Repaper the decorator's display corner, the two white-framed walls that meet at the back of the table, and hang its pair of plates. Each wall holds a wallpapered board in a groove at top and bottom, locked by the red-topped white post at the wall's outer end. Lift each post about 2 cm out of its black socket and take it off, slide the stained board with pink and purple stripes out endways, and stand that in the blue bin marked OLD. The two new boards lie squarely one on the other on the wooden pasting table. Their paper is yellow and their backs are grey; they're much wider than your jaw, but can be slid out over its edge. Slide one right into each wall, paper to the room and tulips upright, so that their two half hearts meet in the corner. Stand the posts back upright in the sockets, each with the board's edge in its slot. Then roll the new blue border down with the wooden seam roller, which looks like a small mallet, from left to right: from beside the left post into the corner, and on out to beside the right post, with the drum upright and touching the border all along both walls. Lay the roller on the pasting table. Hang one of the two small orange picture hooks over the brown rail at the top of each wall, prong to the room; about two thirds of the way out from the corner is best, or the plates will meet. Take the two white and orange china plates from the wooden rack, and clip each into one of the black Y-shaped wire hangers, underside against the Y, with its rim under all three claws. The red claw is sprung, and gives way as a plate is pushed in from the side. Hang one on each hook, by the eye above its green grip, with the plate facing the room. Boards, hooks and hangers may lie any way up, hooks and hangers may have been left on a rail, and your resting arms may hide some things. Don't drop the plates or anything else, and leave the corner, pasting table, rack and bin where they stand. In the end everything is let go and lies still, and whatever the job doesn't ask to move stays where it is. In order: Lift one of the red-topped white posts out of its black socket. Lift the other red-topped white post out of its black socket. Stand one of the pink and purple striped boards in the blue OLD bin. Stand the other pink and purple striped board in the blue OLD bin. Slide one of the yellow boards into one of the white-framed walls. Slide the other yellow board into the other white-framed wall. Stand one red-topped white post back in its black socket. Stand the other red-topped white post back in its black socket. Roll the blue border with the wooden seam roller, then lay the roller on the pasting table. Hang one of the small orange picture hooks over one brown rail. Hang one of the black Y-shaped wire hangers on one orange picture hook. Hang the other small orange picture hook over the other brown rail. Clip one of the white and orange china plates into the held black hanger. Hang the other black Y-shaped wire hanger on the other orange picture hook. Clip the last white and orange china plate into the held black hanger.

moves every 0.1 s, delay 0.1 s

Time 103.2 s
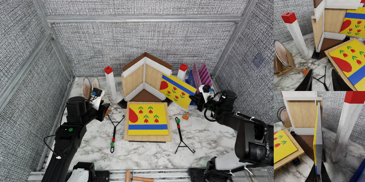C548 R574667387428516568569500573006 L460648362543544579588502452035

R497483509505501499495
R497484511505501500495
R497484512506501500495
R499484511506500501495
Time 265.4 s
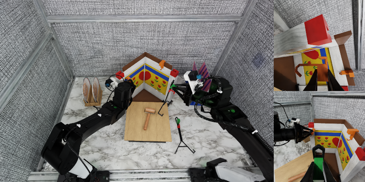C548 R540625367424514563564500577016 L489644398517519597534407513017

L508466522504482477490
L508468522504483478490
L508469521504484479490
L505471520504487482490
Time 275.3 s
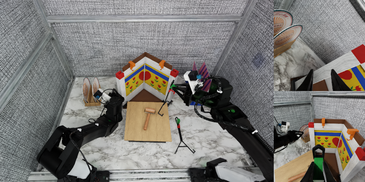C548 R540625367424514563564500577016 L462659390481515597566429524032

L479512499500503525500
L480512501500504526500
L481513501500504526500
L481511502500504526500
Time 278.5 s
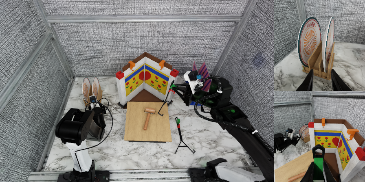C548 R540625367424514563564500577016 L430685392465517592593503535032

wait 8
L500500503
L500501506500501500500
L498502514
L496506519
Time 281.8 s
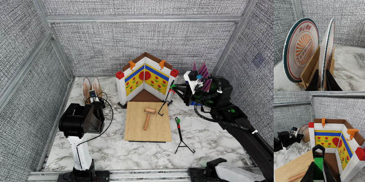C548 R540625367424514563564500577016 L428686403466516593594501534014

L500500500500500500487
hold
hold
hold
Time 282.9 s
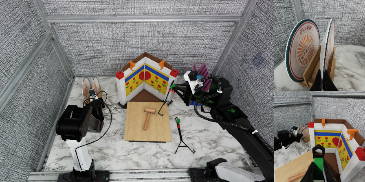C548 R540625367424514563564500577016 L427684402466520592594504534005

L501428503512500498496
L501421504513499498496
L501416504514499498496
L500434503512499498496
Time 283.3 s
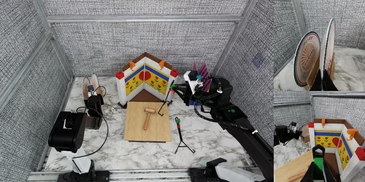C548 R540625367424514563564500577016 L427674402466521592594504534005

L499454501509499499496
L499471500506500499496
L499475500505500499496
L500468501509500499496
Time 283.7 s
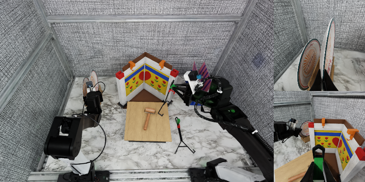C548 R540625367424514563564500577016 L427670402466524591594506534005

L501461503512500499496
L501456504515499498496
L500454505516499498496
L499453505516499498496
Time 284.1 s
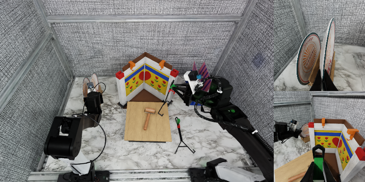C548 R540625367424514563564500577016 L427673402466528590594508533005

L499455505516499498496
L500461504514499499496
L500473503511500499496
L499487501506500500496
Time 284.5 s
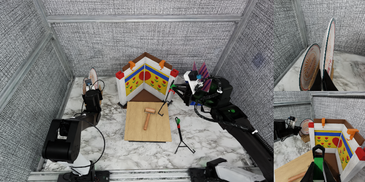C548 R540625367424514563564500577016 L427663403466519592594503534005

hold
L500503500
L500505499
L500506499
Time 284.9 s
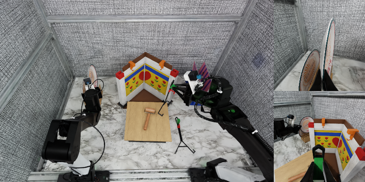C548 R540625367424514563564500577016 L427660403466514593594501534005

L500506499
L500506499
L500506499
L500506499
L500506499
L499506499
L500506499
L500505500
L500503500
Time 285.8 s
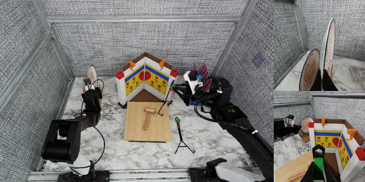C548 R540625367424514563564500577016 L427660403466515593594501534005

L500502500
L500502501
L500502501
R502497510495506503490 L510500489499505495497
R505495520490513507490 L520498478499510490497
R505495520491512506490 L518497478499509490497
R504496522489512507490 L519480478503510489497
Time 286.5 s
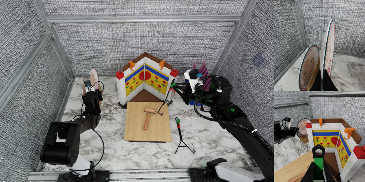C548 R540625369426515566567503574016 L428663401468517593595501532005

R503498523488512507490 L519469478507510489497
R502498524487512508490 L518469475506510489497
R500498527486513509490 L520467473507511489497
R499498529486513509490 L520466473507511489497
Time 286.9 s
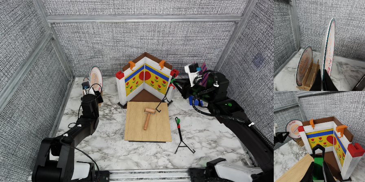C548 R542624377434518573575516564016 L434654392479514597597489522005

R498497530486513509490 L520471474505510490497
R497498530487512509490 L519471474505510490497
R496498528487512509490 L519471474505510490497
R494498528487511509490 L518470474506510490497
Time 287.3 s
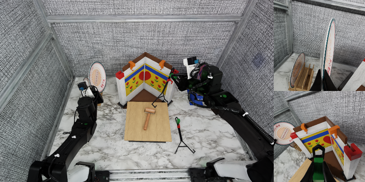C548 R541623386441523578580530552016 L439642385489505599597480512005

R494499522490509507490 L516476479504508492497
R493499521490509507490 L516474480505508493497
R492500520489509508490 L516472480506507493497
R489498523488509509490 L516464477508508492497
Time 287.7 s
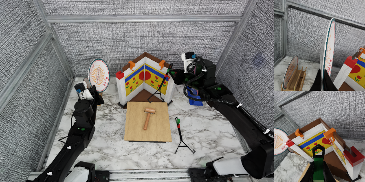C548 R539623393446527580582540541016 L444634378496499600596473503005

R491499519490508508490 L513464479508507492497
R492500517489507508490 L512460477510506492497
R491500514487507508490 L515458475512506491497
R489498515486507509490 L518455471513506490497
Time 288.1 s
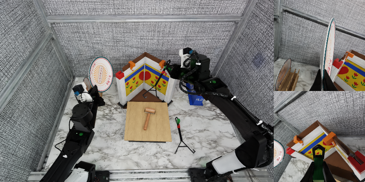C548 R536621399450531581581550531016 L449626372503491600594468495005

R490500512488506507490 L512459475512504491497
R492502509486506507490 L513462474513505491497
R493503508484507508490 L516463472515506490497
R493501508484507509490 L520465471516507489497
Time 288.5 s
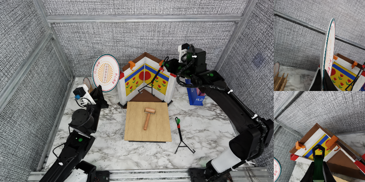C548 R534619403452535580578559521016 L456619365511482598592463483005

R493500505484507509490 L527478475514509490497
R494501503483507508490 L529495483510508492497
R494500502483507507490 L532506488507509495497
R495504500486505505490 L523505493505506496497
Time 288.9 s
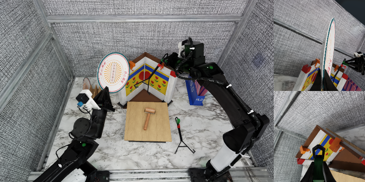C548 R532615406453540578573568509016 L467613357520468592585458467005

R496499499489504505490 L525507497504507496497
R497493498491504506490 L527508499505509494497
R496485500494504507490 L529507499506510493497
R495488502498502505490 L530511502505511494497
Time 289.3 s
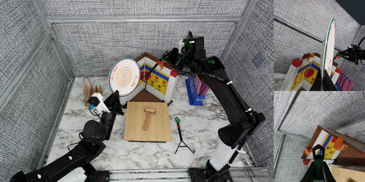C548 R532611406453544577569572501016 L476619358526467591582458461005

R495495503500501502490 L530512504505511494497
R494501505501500500490 L529511504506511494497
R494503505 L528515504504511496497
R494503506 L527517505502510498497
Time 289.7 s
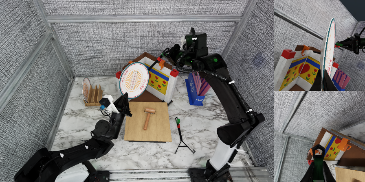C548 R532606406453541578566575500016 L486630363533467589578457455005

R495503506 L523514504501509498497
R495503506 L516509502500506499497
R495503506 L509505501499504500497
R495503506 L505497498500503499497
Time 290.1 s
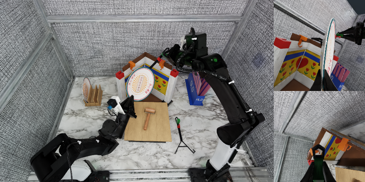C548 R531606406453541578566575500016 L492638366537470588577458453005

R495502505 L504496498501503499497
R499498497501500499490 L504496498501503499497
R503495490501500498490 L504496498501503499497
R502494484500499498490 L504496498500503499497
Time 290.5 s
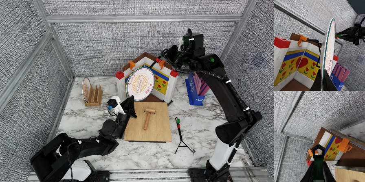C548 R530608407453542578567575500016 L492638366537470588577458453005

R502495479500498497490 L504497498500503499497
R500499477499498497490 L504497499
R499502478498498497490 L503497499
R500504481498498497490 L503497499
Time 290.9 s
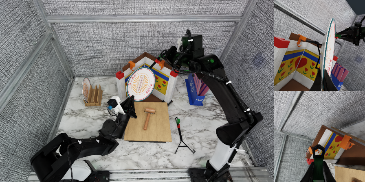C548 R528608404453543577568574501016 L493637365538470587576457452005

R500503484498499498490 L502498500
R500502485499499498490 L500497500
R499498484 L500497500
R500497483500499499490 L500496500
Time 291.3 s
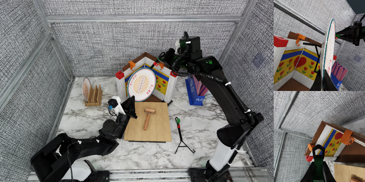C548 R526610402452545576569573501016 L493638365540471587576457451005

R502497484 L500496500
R504497486 L499497500
R505495489
R505493491
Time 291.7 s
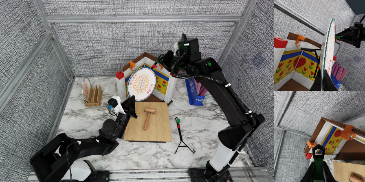C548 R525612400452546575570572500016 L493637365540470587576457451005

R505492492
R505492492
R505492492
R505492493
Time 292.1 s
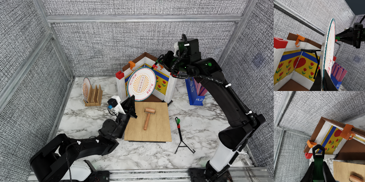C548 R525611399452546575570572501016 L493637365539470587575457451005

R503495495
R501499498
L499502501
L499502501
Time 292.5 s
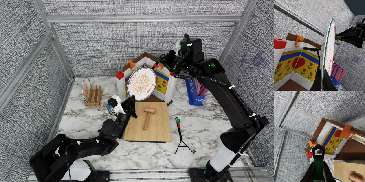C548 R526610398452545576569572501016 L494636365540469586575457450005

L499502501
L499502501
L499502501
L499502501
L499502501
L499502501
L499502501
L500502501
L500502501
hold
L500502501
L501502500
L501502500
hold
R500502499
R499503499
R497505498498500499490
R495505496
R493506494
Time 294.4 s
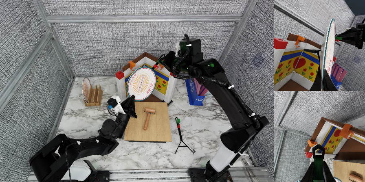C548 R526610398452545575570572501016 L493636365539469587575457451005

R491508493498499499490
R492512490496499498490
R494513489495499497490
R491518488492498497490
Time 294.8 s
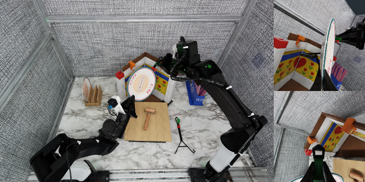C548 R524613396452547574570571501016 L493637365539470587576457451005

R487522488490496496490
R489519491491497497490
R487521489490495497490
R484524485488493496490
